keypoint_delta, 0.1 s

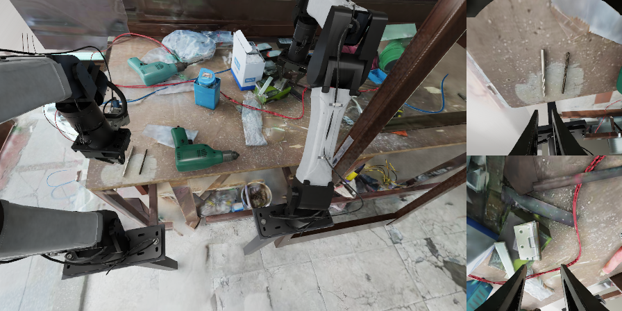R 237 435 588, 4 100 -1, 86 -4 -50, 51. L -253 461 254, 0 100 -3, 100 0 -2, 22. Camera 525, 8 85 52, 100 -9 0

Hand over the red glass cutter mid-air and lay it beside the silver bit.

R518483457523501518518493496 L500469506503501507494501508
